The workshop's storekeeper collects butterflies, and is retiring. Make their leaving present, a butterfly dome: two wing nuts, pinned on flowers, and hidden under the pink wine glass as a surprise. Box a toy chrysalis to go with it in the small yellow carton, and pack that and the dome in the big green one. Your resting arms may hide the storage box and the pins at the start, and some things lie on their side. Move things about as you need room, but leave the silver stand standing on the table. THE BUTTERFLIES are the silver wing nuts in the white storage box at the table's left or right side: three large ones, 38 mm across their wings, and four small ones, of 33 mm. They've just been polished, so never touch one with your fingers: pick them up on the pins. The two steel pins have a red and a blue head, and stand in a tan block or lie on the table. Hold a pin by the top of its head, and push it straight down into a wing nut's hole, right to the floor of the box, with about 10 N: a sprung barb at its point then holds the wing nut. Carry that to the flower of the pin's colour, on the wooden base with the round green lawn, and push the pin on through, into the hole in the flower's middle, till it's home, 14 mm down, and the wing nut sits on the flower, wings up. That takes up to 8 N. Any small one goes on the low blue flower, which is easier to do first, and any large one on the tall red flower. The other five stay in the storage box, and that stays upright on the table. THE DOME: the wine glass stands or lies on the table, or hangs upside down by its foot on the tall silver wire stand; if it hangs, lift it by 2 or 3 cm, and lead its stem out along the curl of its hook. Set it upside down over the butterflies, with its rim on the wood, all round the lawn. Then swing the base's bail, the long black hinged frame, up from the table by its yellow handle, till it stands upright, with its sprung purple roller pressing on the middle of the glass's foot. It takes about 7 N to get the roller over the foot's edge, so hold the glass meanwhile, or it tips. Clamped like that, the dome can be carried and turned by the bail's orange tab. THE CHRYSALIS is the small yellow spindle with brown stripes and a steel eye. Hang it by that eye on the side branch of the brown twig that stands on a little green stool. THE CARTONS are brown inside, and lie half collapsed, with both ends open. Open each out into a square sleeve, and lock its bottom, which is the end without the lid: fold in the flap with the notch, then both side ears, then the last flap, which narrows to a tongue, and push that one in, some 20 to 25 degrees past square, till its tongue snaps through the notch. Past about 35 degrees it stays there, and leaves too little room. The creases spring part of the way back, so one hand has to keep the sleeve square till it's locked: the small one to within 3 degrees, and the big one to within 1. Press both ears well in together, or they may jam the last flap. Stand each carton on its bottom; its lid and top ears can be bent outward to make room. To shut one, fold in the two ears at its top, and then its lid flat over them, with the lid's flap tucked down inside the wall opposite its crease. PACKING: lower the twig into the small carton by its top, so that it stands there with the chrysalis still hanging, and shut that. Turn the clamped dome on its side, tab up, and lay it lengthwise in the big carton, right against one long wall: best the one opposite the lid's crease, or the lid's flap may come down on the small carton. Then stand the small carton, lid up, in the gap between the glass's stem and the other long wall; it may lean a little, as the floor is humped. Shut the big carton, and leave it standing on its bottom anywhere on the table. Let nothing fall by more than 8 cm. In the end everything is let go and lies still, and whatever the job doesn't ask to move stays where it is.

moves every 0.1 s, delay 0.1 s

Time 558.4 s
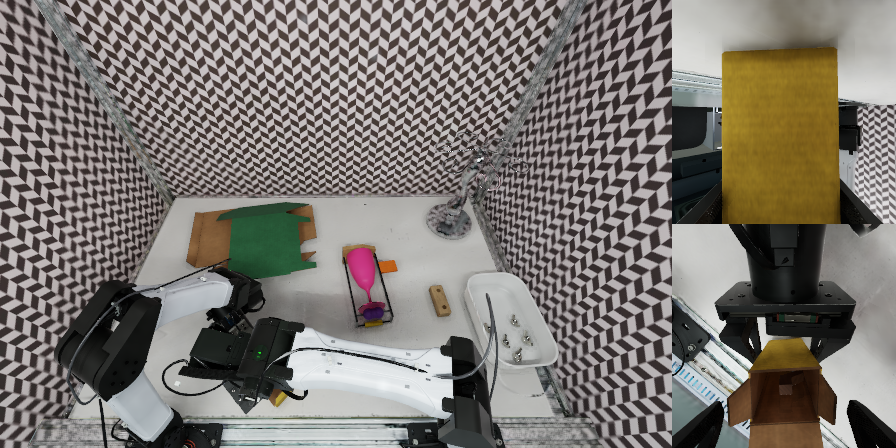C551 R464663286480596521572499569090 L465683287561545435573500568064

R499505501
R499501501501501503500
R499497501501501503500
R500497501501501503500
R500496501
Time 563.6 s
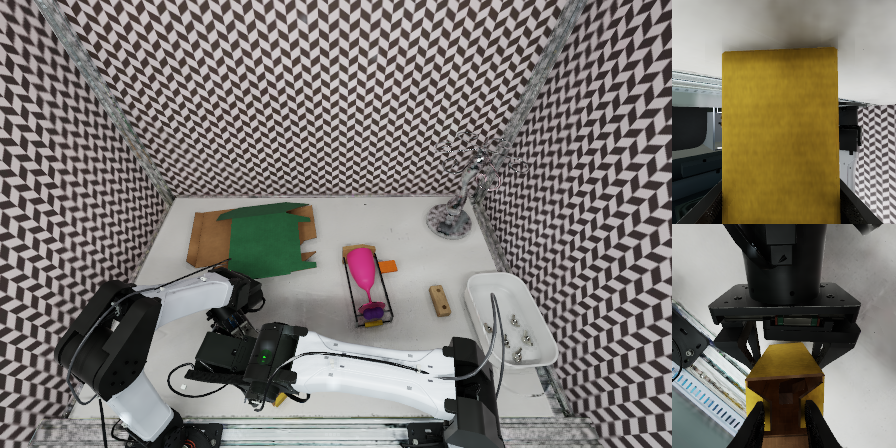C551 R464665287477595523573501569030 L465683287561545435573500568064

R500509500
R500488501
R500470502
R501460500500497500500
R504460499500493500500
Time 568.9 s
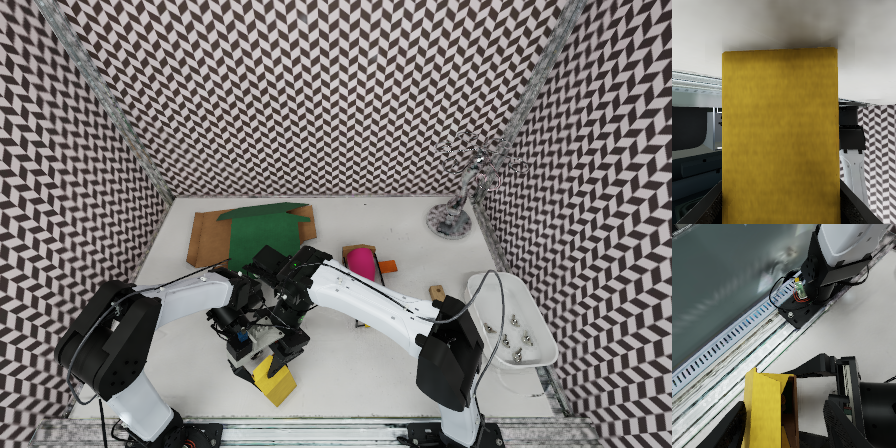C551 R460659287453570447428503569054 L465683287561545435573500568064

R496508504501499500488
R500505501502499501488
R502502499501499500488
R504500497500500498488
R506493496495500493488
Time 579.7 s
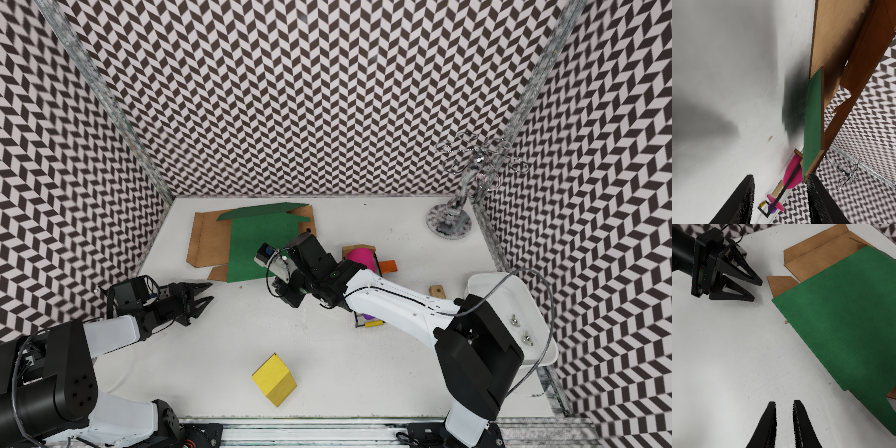C551 R461667336431566531542501591014 L412691345555550567502419559038

R487471505506497511500 L486487518510497508500
R487472504506497510500 L487489517509497507500
R487471504506497511500 L487489516509497507500
R487471504506497511500 L487489516509497507500
R487472504506497510500 L487489516509497507500
R487472504506497510500 L487490516509497507500
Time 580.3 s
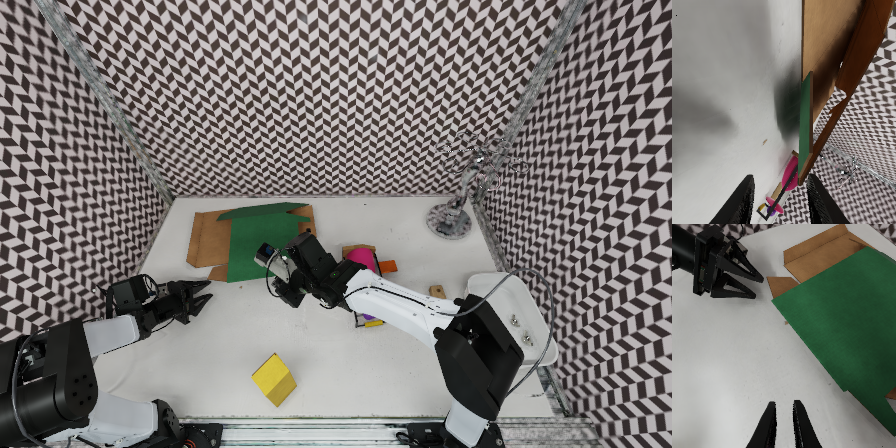C551 R461666336431566531542501591014 L411690346554549568502418557038

R487472505506497510500 L487490515508497507500
R487471504506497510500 L487490515508497507500
R487471504506497511500 L487490515508497507500
R487471505506497511500 L488490515508497507500
R487472504506497510500 L487490515508497507500
R487472504506497510500 L487490515508497507500
R487471505506497510500 L487490515508497507500
R487471504506497510500 L488490515508497507500
R487471504506497511500 L487490515508497507500
R487472504506497510500 L489491514508498506500
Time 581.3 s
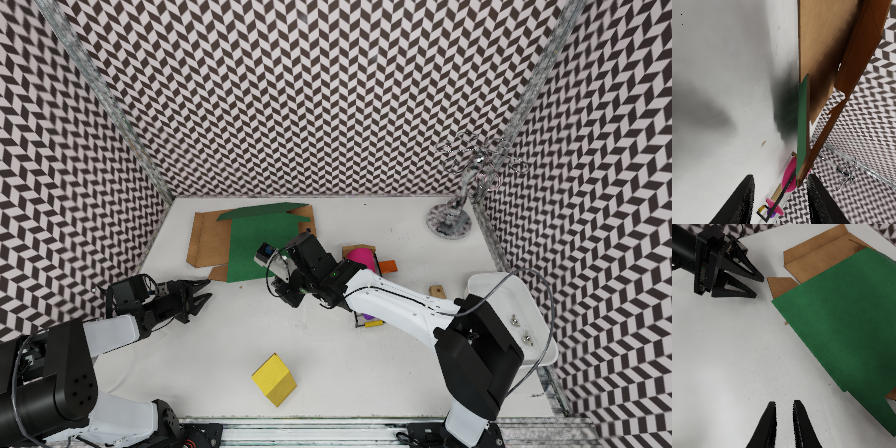C551 R461666336431566531542501591014 L411690347553549569503418557037

R487472504506497510500 L490492512507498505500
R487472504506497510500 L490492512507498505500
R487472504506497510500 L491492511507498505500
R487472504506497510500 L491492511507498505500
R488473504506497510500 L491492511506498505500
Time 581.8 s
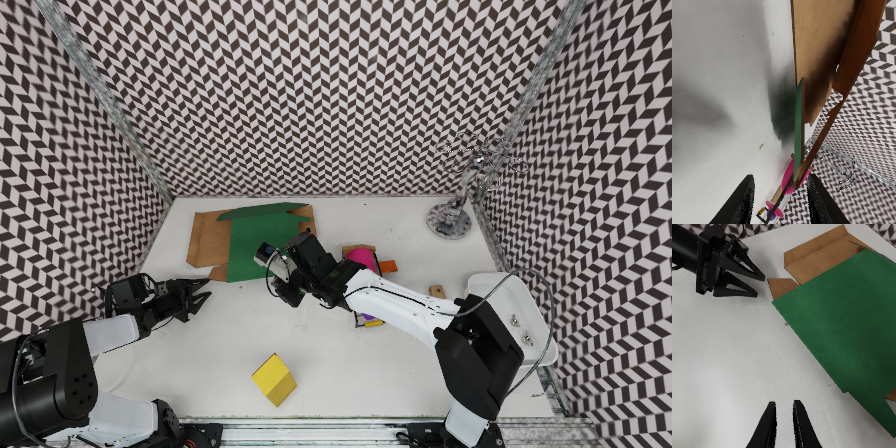C551 R460665336430564531542501591014 L410689347553549569503417556037

R490477504505497508500 L491492510506498505500
R494483502504498506500 L491493510506498505500
R496486502503499505500 L492493510506498505500
R497489502503500504500 L492493510506498505500
R498490502503500503500 L492493510506498505500
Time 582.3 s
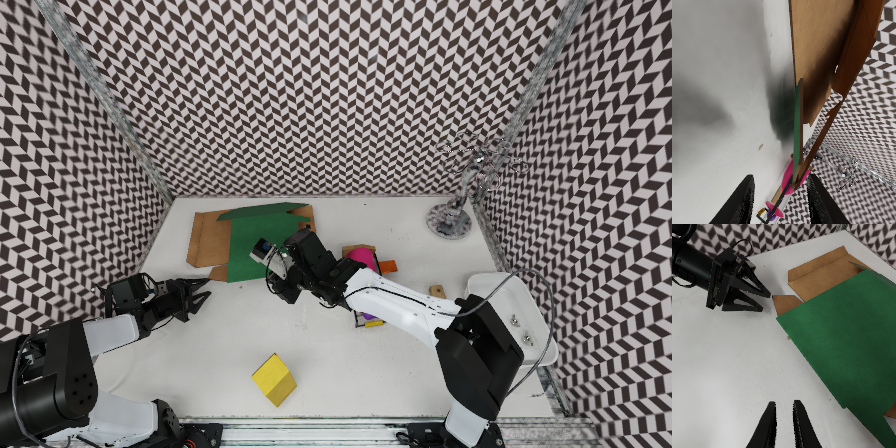C551 R458662337426560531540501592014 L410689347553549570503417556037

R499490501502500503500 L492493510506498505500
R499491501502500503500 L492493510506498505500
R499491501502500503500 L493493509505499504500
R499491501502500503500 L494493508505499503500
R499491501502500503500 L494494508505499503500
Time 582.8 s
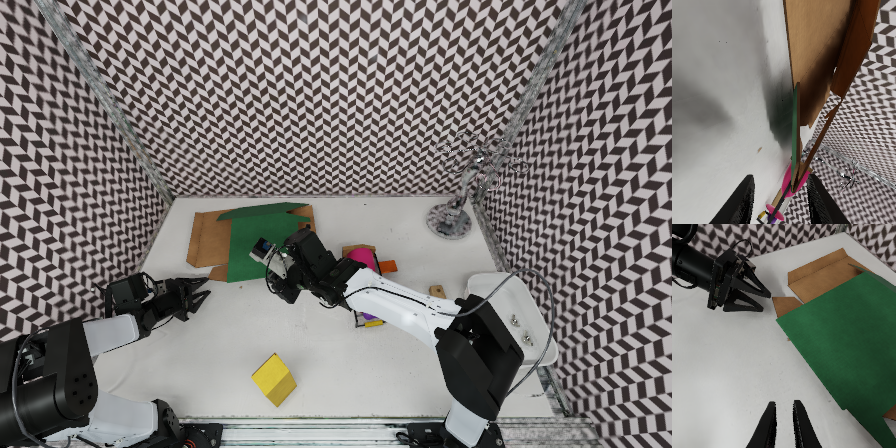C551 R458662337426560532540501592014 L410689348552549571504416555037

R499491501502500503500 L494494507504499503500
R499492501 L495495507504499503500
R500494500 L495495507504499503500
R501495500 L495495507504499503500
R502496499 L495495506504499503500
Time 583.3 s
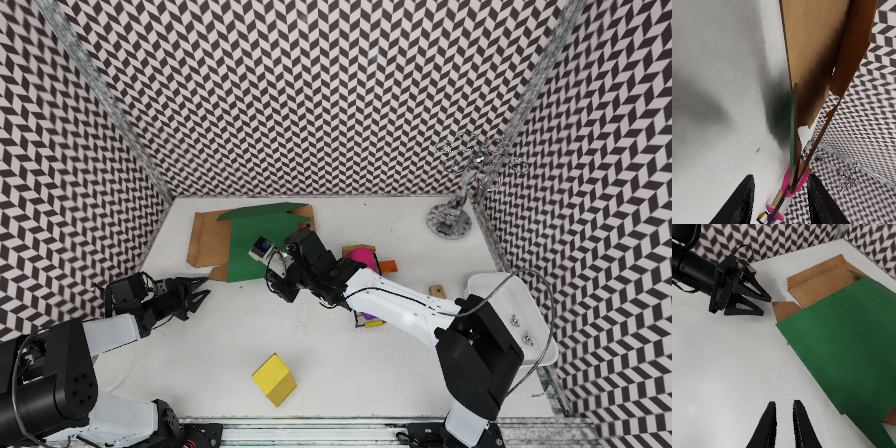C551 R457660338425558532540500592014 L410689348552548571504416554037

R502497499 L495495506504499503500
R502497499 L495495506504499503500
R502497499 L495496506504500502500
R502497499 L496496505503500502500
R502497499 L496496505503500502500
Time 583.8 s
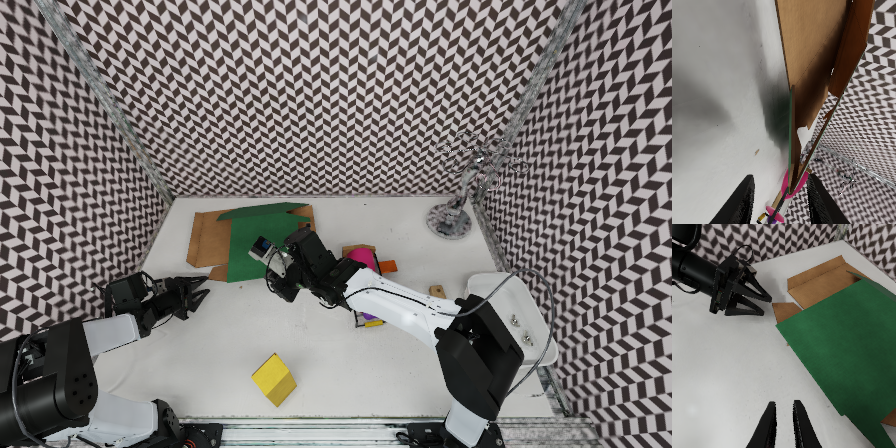C551 R457660338425558532540500592014 L409689348551548571504416554037

R502497499 L497495505503500502500
R502497499 L497496504503500502500
R502497499 L497496504503500502500
R502498499 L497496504503500502500
R502499499 L497496504503500502500
R502502499 L497496504503500502500
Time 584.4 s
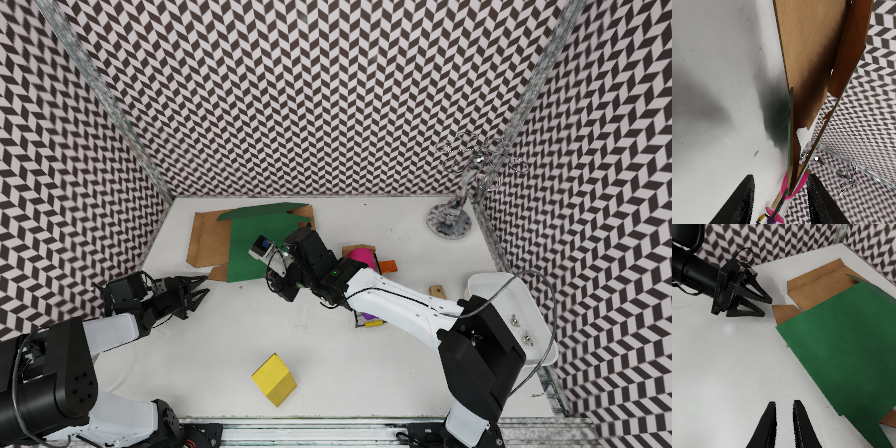C551 R457659338424557533540500592014 L409689349551548571504416554037

R501503499 L497496503503500502500
R501504499 L498497503503500502500
R501503499 L499498502
R501503499
R501504499
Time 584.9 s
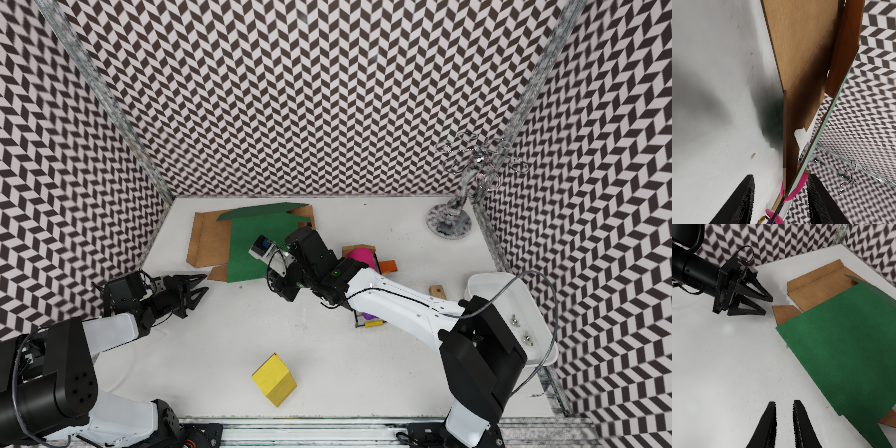C551 R457659338424557533540500592014 L408688350550547573505414552037

R501503499
R501503499
R501503499 L506504507
R501503499 L511506512
R501503499 L512507513500501500500
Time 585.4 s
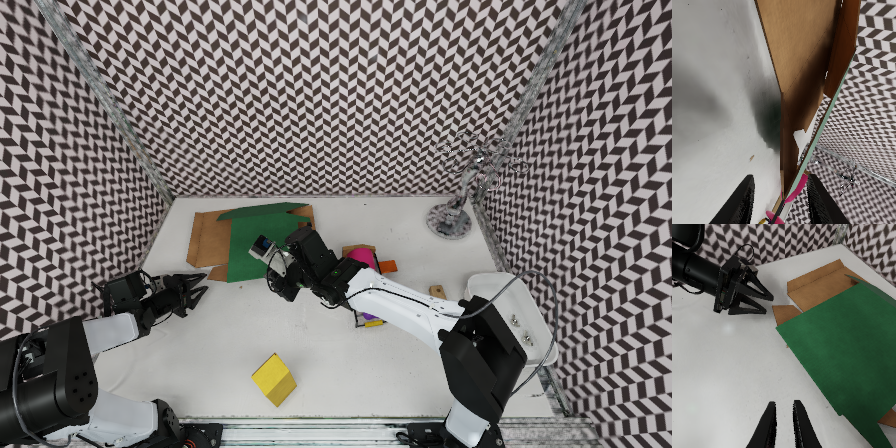C551 R457659338424557533540500592014 L409689351550547573507414551037

R501503500 L511505514
R501502500 L507502515
L506502514
L506502510
L505502508
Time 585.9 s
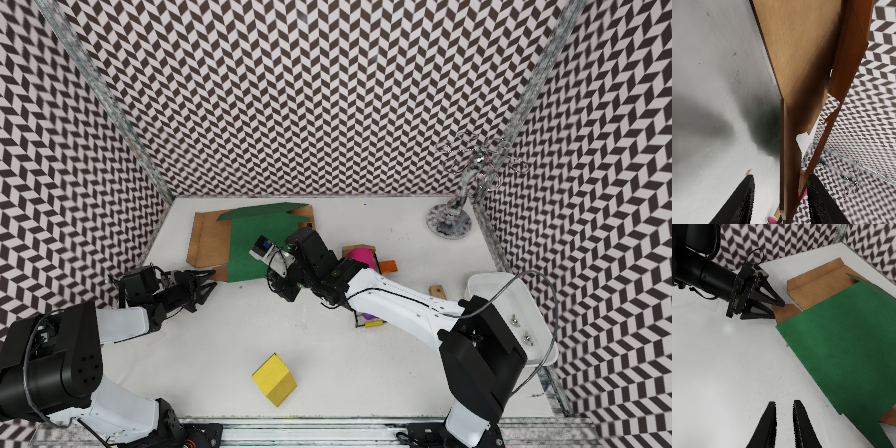C551 R457659337425557533540500592014 L413691355551547572508414551037

L505503508
L506503509
L506504509
L505503508
L504502506
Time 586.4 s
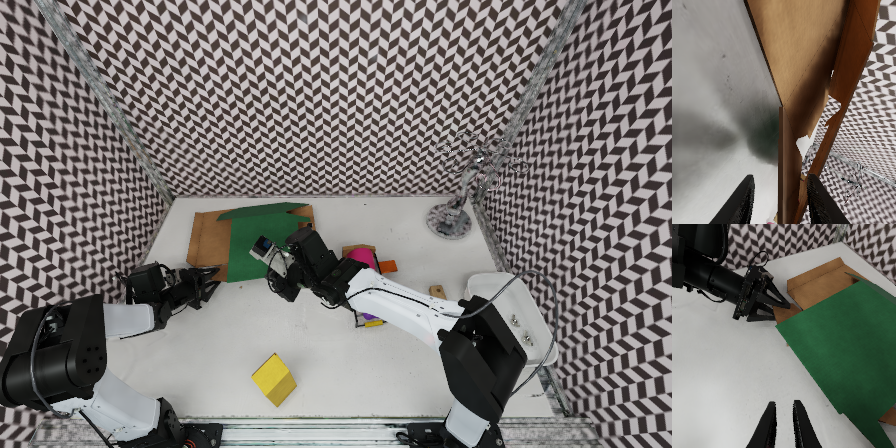C551 R457659337425557533540500592014 L414692358550547572508414551037

L503500504
L502500502
L502500501
L502500501
L502500501
L502500501
L502501501
L502501501
L502501501
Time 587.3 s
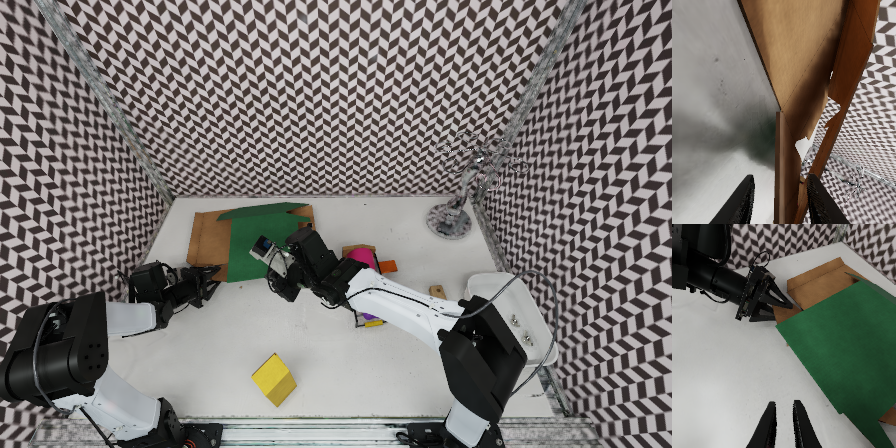C551 R458659337425557533540500592014 L414692358550547573507414550037

L502501501
L502501500
hold
hold
L501500500500500500463
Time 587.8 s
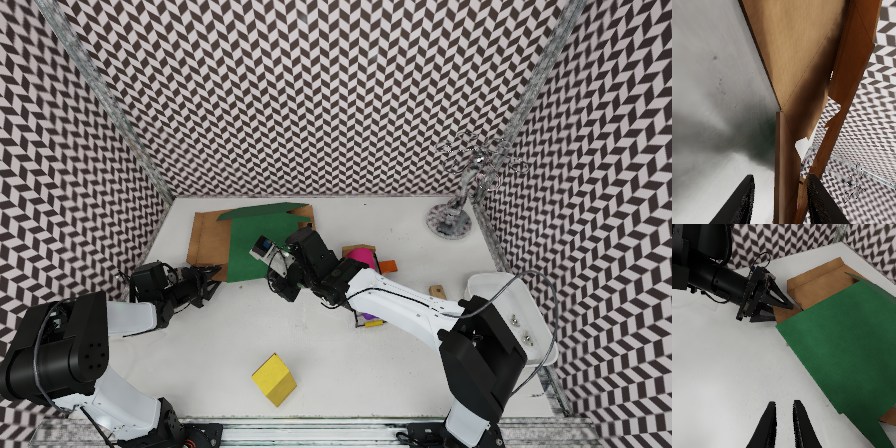C551 R458659337425557533540500592014 L415693359550547573507414551037

L501500500500500500463
L501500500500500500485
hold
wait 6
L493499493492500498498
L486497487484500497498
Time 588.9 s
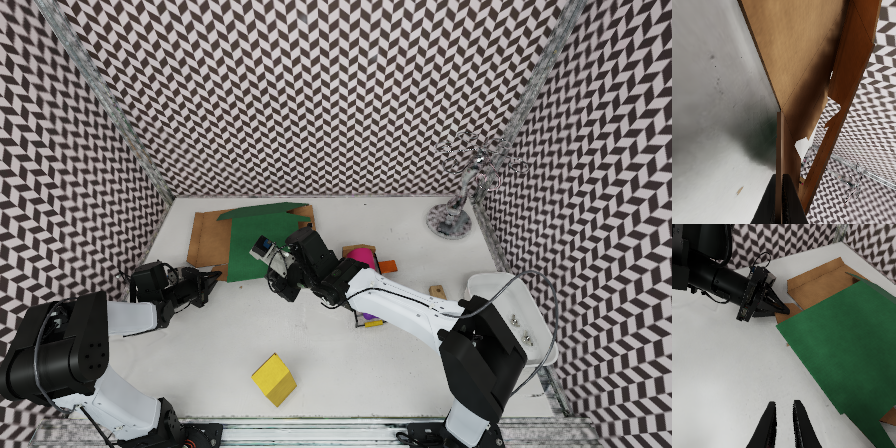C551 R458659337425557533540500592014 L415692359550547573507414551004

L483495480476501496498
L480494472472501495498
L483499465468502494498
L487503459465503494498
L490506455463503493498
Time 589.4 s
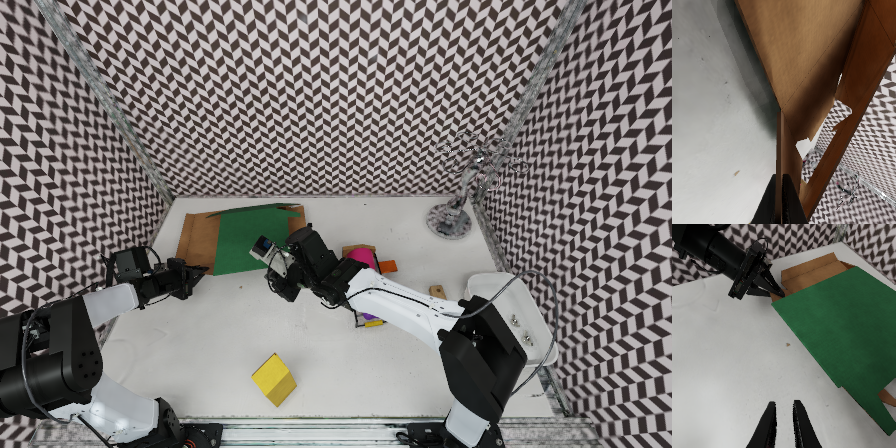C551 R458659337425557533540500592014 L406686358551560561506427568004

L491508452462503492498
L491513450460503492498
L491513447459503492498
L492510447459503493498
L492507446459502493498
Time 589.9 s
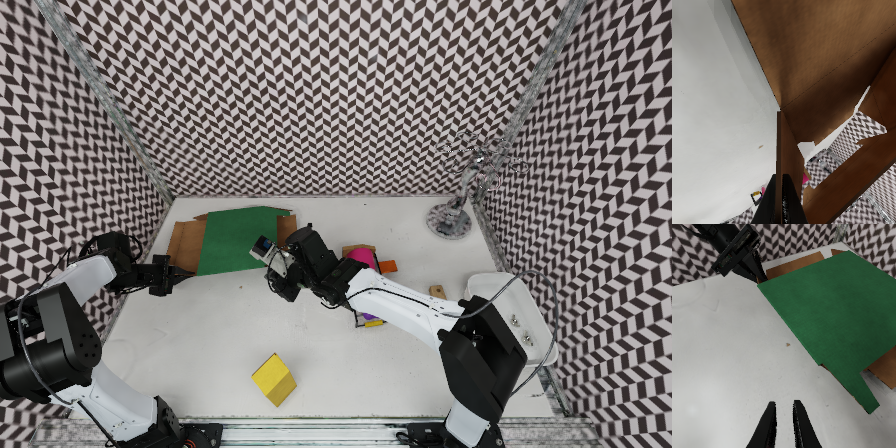C551 R458659337425557533540500592014 L398684352555574538506451587004

L492506445459502493498
L492505444458502494498
L491505443458502494498
L491503443460503494498
L495504446465502495498
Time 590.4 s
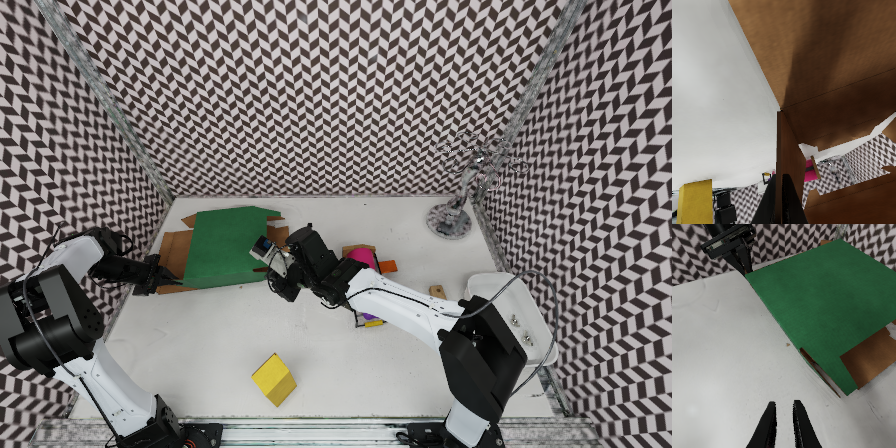C551 R458659337425557533540500592014 L392685346559580514507478597004

L495504446470502496498
L496505447475503497498
L495505450477503497498
L495505454480503498498
L496505457481503498498
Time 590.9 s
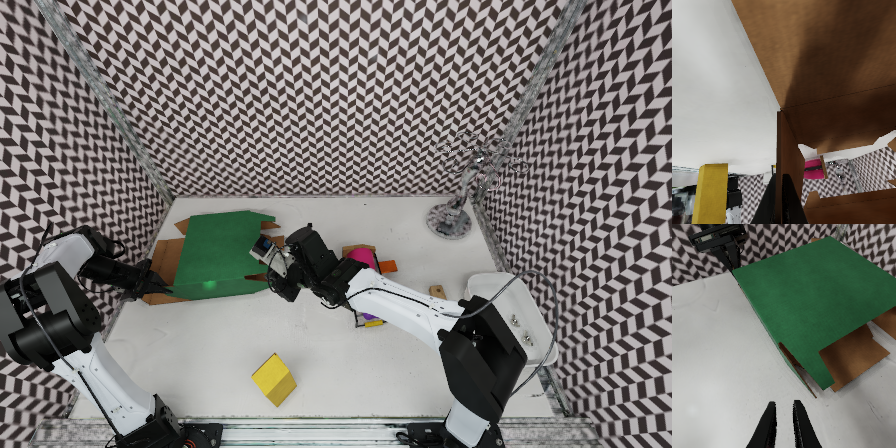C551 R458659337425557533540500592014 L388685340560580506507488599004

L497505459482503498498
L497505461483503498498
L496505462483503498498
L498505464484503498498
L500505466484502498498
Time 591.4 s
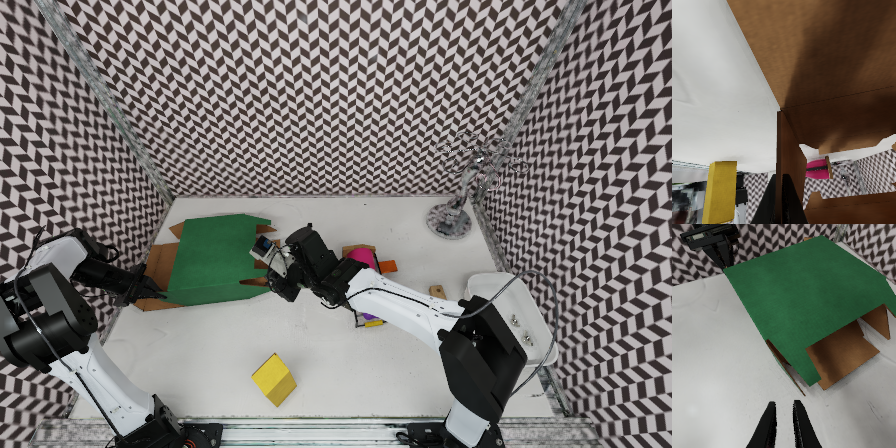C551 R458659337425557533540500592014 L386685337560580503508490599004

L501505468484502498498
L502505469484502498498
L502505469484502498498
L502505469484502498498
L502505469484502498498
L502505469484502498498
L502505469484502498498
L503505471485502498498
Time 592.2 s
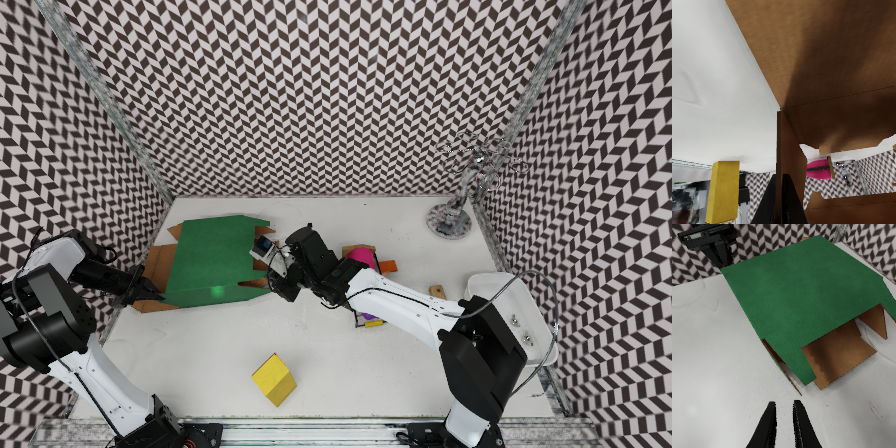C551 R458659337425557533540500592014 L385684335560580502509491599004

L504505474486502498498
L504505476487502498498
L505505476487502498498
R492508509500494499500 L505505476487502498498
R484515520500488499500 L505505477487501498498
R479519526501485499500 L505505477487501498498
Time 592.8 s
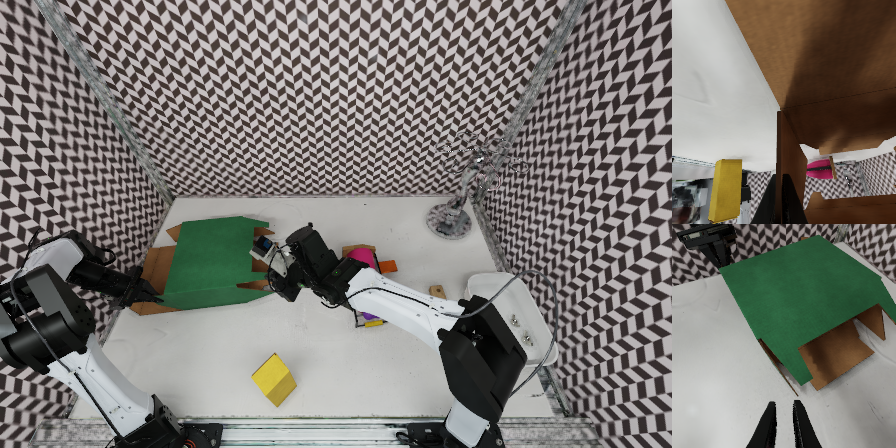C551 R456660339423557530537500593014 L385684334560580501509492599004

R475527527501482499500 L505505477487502498498
R475530521500479498500 L505505477487501498498
R476524516501480499500 L505505477487501498498
R481526507500485500500 L505505477487501498498
R486530498500490499500 L505505477487501498498
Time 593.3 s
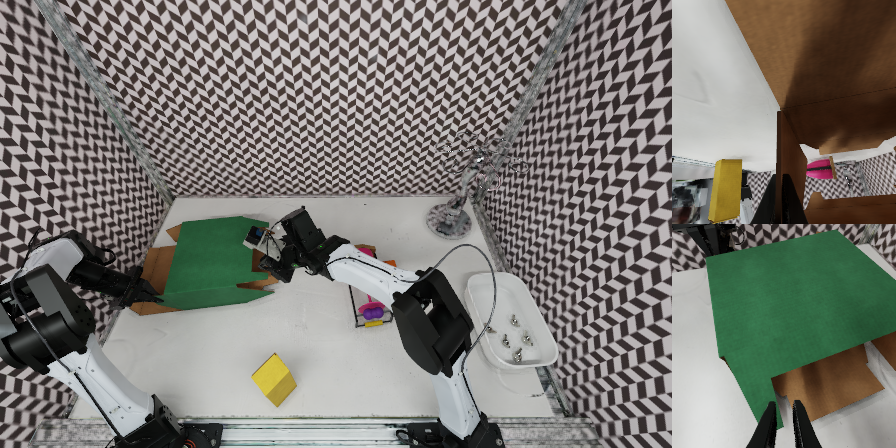C551 R449669351420558516520499598014 L385685334560580501509492599004

R484532494500493500500 L505505477487502498498
R481534496500495500500 L505505477487502498498
R475534495501496501500 L505505477487501498498
R471534493500497500500 L505505477487501498498
R466531492 L505505477487501498498
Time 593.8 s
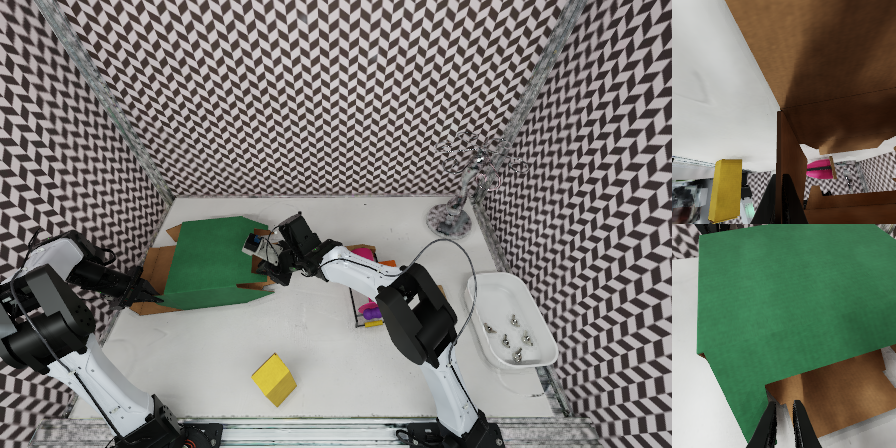C551 R445678351419557514516499599014 L385684334560580501509492599004

R463528491 L505505477487501498498
R460520489 L505505478487501498498
R459514488 L505505480488501499498
R466507488 L506504482488502499498
R472500488500497503500 L507505483489502499498
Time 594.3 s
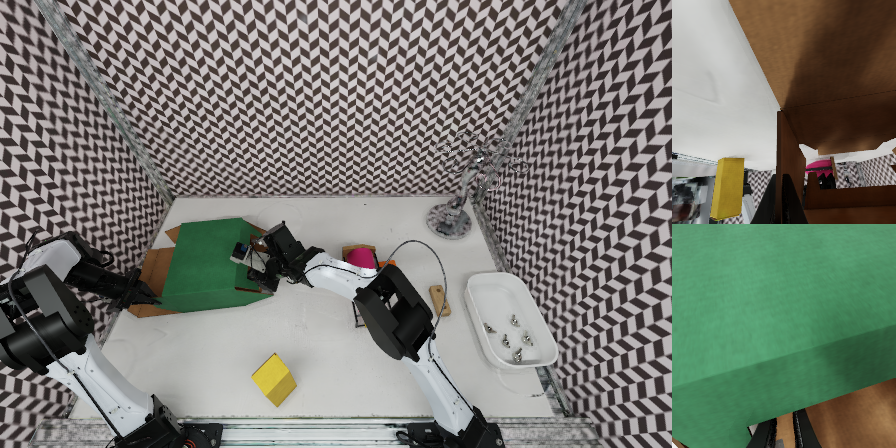C551 R436686351422561514517500599013 L384685332560580500508494599004

R493495491501497504500 L507505484490502499498
R508492496501496504500 L507505484490502499498
R522491499501497504500 L507505484490502499498
R520487500501497503500 L507505485490502499498
R522472514502500504513 L506505485490502499498
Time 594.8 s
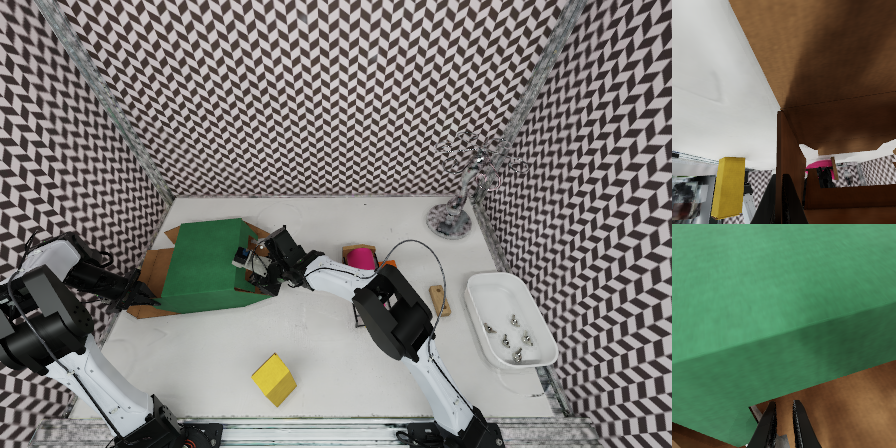C551 R441688349422562512517502599013 L384685332560580500508494599004

R522461527504503504513 L506505485490502499498
R526454537503506503524 L506505485490501499498
R527448545503508503517 L506504485490501499498
R525443547503508503526 L507505485490502499498
R524445544502508502518 L506505485490502499498
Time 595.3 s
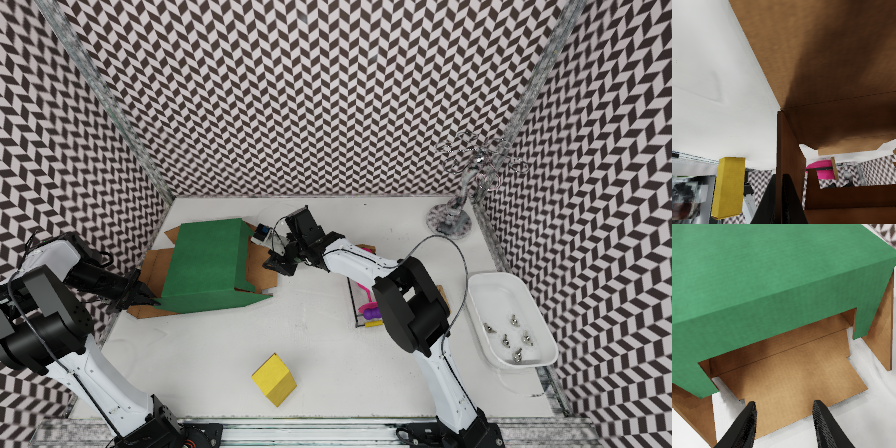C551 R452675366422558522527500596049 L384685332560580500508494599004

R515464525500505500510 L506505485490501499498
R507484508 L506505485490501499498
R502506496496500497500 L506505485490502499498
R498510492496499498500 L506505485490502499498
R496506494 L506505485490502499498
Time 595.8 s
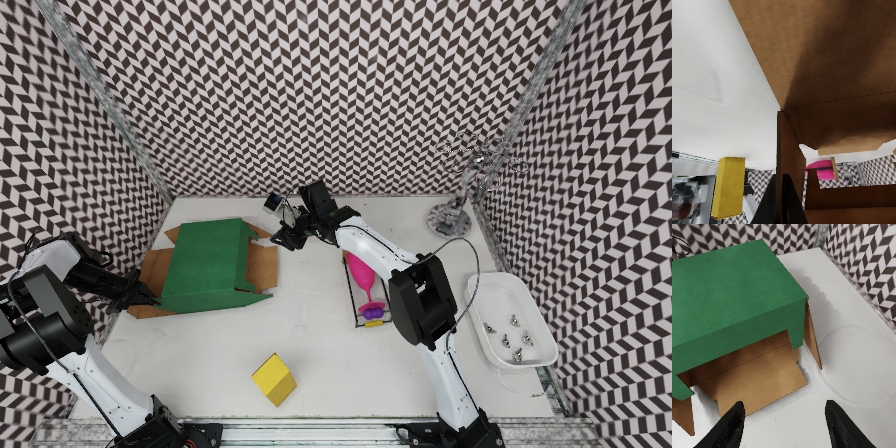C551 R458665374423557527533499595059 L384685332560580500508494599004

R496505495 L506505485490502499498
R495503496 L506505485490502499498
R495503496 L506505485490501499498
R495503496 L506505485490501499498
R495503496 L506505485490502499498
R495503496 L506505485490502499498
R495503496 L506504485490502499498
R495503496 L506505485490502499498
R496503497 L507505485490502499498
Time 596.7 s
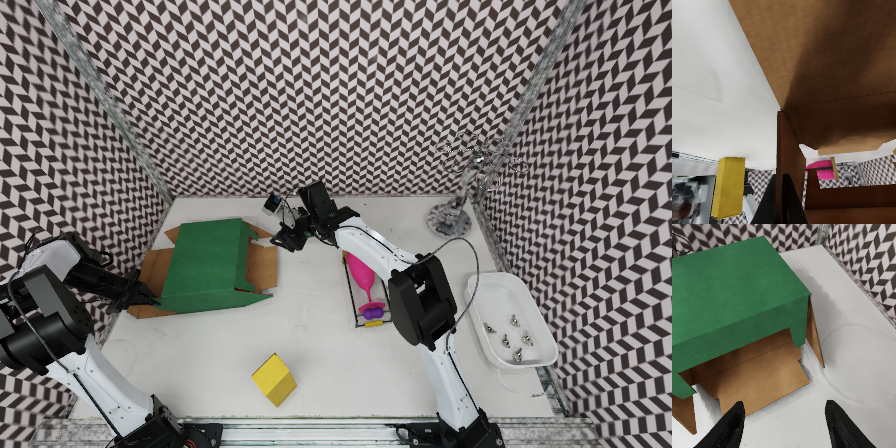C551 R457665373423557527532499595059 L384685332560580500508494599004

R498503499 L506505485490501499498
R500503500 L506505485490502499498
R501503501 L507505485490502499498
R501503501 L507504485490502499498
R501503501 L506504485490502499498
R501503501 L506505485490502499498
R501503501 L506505485490502499498
R501503501 L506505485490502499498
R501503501 L506505485490502499498
R501502501 L506505485490502499498
R501502501 L506504485490502499498
R495505487500497499494 L506505485490502499498
R490507473500494499494 L506505485490502499498
R487507464500493499488 L506505485490502499498
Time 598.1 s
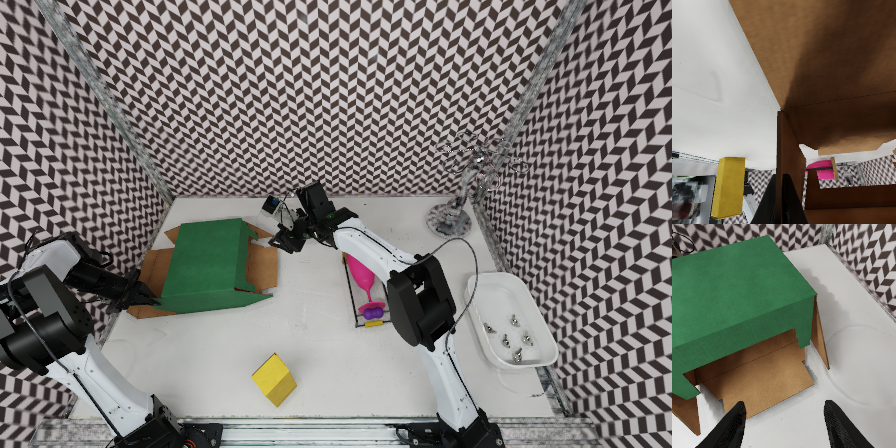C551 R456669370423559524531501595054 L384685332560580500508494599004

R482496457502491501488 L506505485490502499498
R480479458506491505488 L507505485490502499498
R482469464508491507488 L507504485490502499498
R482472467508492507488 L506505485490502499498
R481480467508492506488 L506505485490502499498
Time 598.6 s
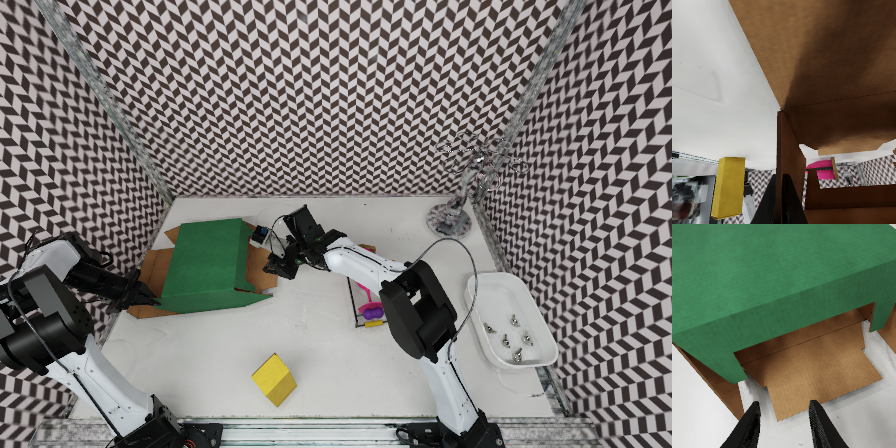C551 R450675353423562513520505598031 L384685332560580500508494599004

R487484477507494505488 L506505485490502499498
R489492487506496505488 L506505485490502499498
R492496498506498505491 L506505485490502499498
R488501501506499505495 L506505485490502499498
R485507502506500504500 L506505485490502499498
